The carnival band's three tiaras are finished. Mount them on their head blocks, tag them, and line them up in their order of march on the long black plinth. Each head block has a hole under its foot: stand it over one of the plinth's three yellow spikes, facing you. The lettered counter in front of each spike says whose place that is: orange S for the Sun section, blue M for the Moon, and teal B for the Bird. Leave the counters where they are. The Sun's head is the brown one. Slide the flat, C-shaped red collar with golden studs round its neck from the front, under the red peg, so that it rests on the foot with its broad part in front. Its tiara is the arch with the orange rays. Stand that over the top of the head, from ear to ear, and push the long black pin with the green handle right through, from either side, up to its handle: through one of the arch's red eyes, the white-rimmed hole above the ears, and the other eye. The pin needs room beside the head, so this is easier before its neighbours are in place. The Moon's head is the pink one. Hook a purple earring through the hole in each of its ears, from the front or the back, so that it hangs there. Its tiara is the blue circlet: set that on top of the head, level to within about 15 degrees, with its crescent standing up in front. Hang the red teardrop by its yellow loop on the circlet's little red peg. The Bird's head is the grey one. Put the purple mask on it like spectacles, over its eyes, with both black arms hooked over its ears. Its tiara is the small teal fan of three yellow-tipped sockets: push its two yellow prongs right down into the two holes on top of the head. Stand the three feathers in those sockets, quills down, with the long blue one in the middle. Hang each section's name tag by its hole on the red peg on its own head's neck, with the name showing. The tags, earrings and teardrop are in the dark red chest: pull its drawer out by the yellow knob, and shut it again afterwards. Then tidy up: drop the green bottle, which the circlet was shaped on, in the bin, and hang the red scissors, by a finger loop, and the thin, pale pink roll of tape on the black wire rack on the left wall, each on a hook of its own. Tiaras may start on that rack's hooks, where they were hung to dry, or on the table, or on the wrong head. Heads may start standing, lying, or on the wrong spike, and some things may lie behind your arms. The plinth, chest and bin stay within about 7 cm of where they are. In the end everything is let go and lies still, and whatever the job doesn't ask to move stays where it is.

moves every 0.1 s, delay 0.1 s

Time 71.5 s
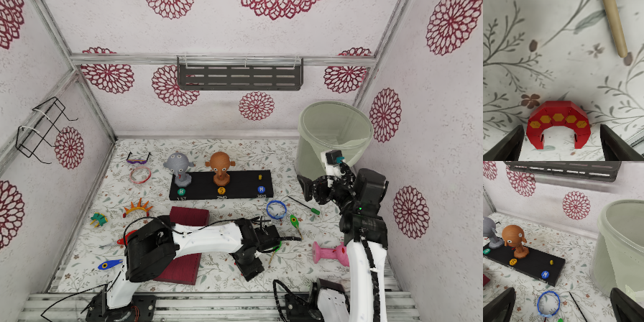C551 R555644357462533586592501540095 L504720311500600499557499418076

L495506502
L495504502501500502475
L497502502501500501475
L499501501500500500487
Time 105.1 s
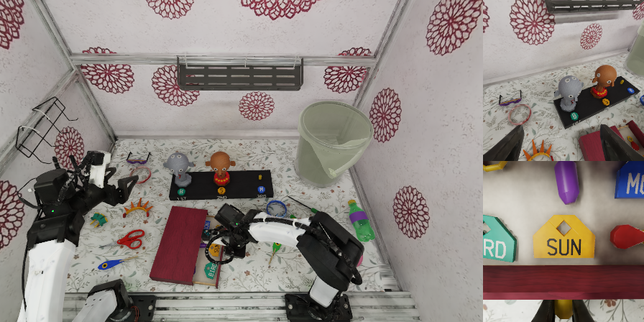C551 R492718324473596503513500599016 L415648355537534587593497462077

R524499497499498496490
R521499497499498497490
R521499497499499497490
R521499497499499497490
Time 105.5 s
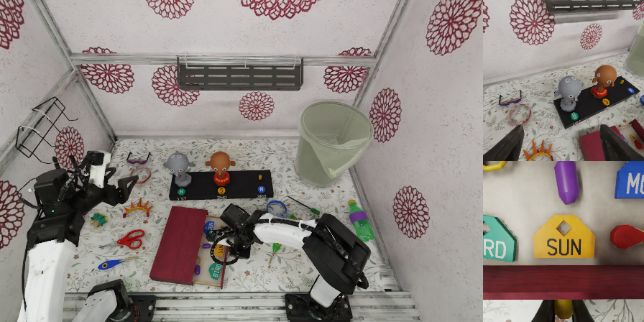C551 R495718324473596503513500599016 L415648355537534587593497462077

R521499497499499496490
R519498497499499496490
R516498498499499496490
R515498498499499496490
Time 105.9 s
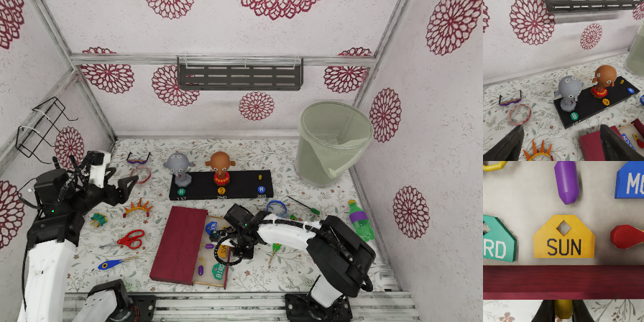C551 R497718324473596503513500599016 L415648355537534587593497462077

R514498498499499496490
R514498498499499496490
R514498498499499496490
R513498498499499496490
R512499498499499497490
R508499498
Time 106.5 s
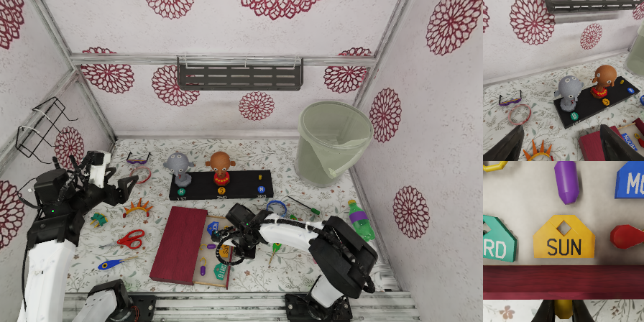C551 R499718324474597503512501599016 L415648355537534587593497462077

R505500498
R502501499
hold
hold
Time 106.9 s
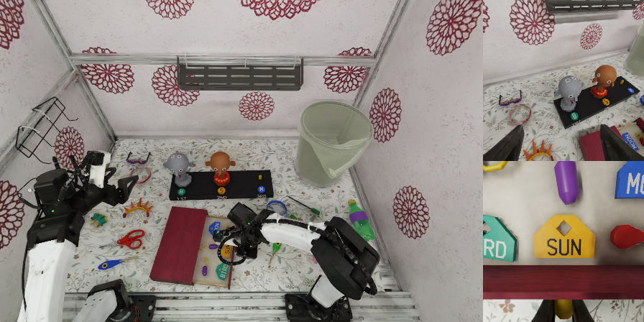C551 R500717324475597502512501599016 L415648355537534587593497462077

R500500500501500500522
R500500500501500500522
R499500500500500500517
R493496503
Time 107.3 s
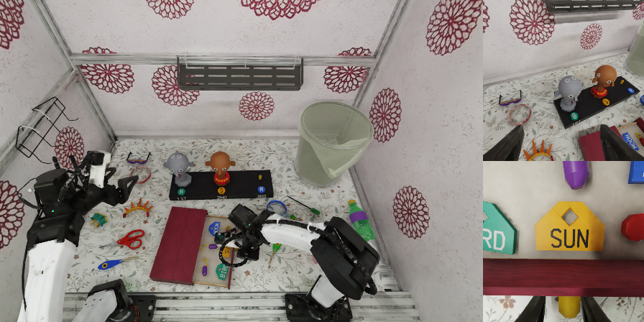C551 R503719322479598501511501599036 L415648355537534587593497462077

R491495505501501503500
R491495505501501503500
R492495504501501503500
R493497503
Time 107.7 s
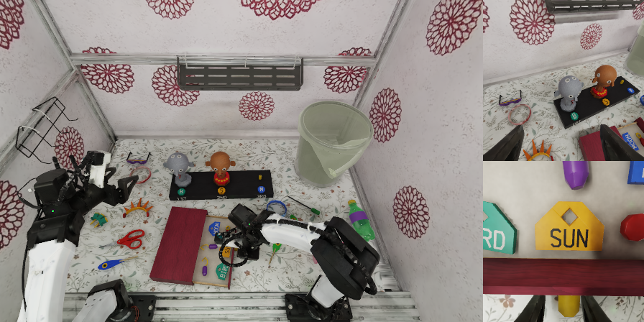C551 R502718323478597502511501599036 L415648355537534587593497462077

R495499501
R496499501
R497500500
hold
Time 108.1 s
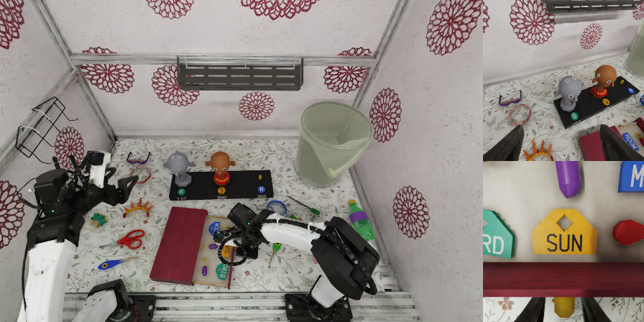C551 R501718324477597503512500599036 L415648355537534587593497462077

hold
hold
hold
hold
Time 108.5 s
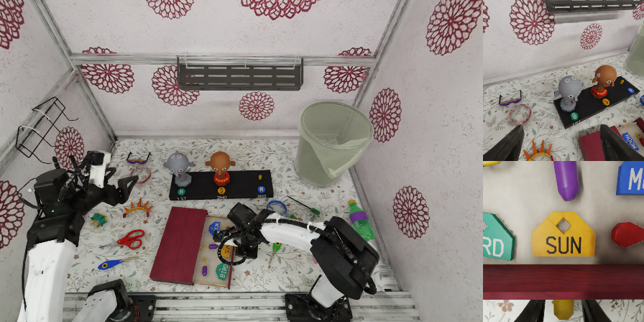C551 R501718324476597502512501599036 L415648355537534587593497462077

R506491497499500499500
R511482494498500497500
R516471493498500496500
R518461494499501497500
R506463498498502491511
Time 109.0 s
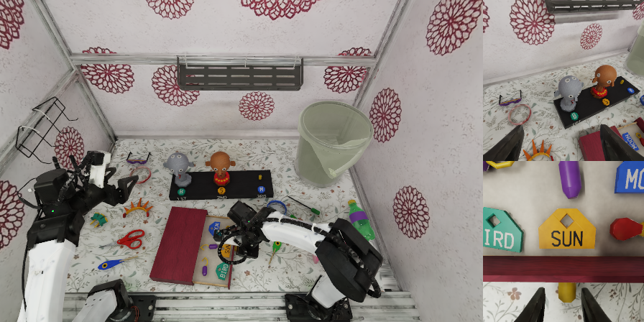C551 R502711323477597502513501599036 L415648355537534587593497462077

R493468500497502484511
R484484502497501481529
R487499498497501481524
R497507495498501482513
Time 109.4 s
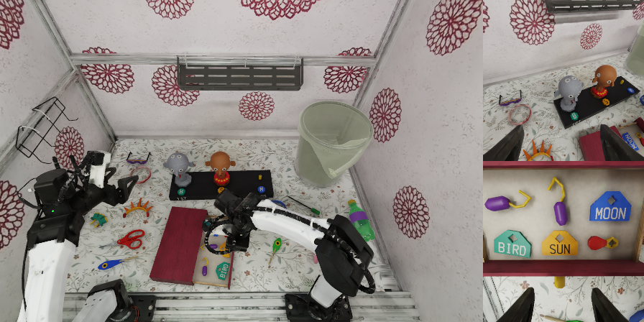C551 R493703326485599501512501599070 L415648355537534587593497462077

R501506497499501484500
R502502499501501488500
R502502500501501491500
R503503499501500492500
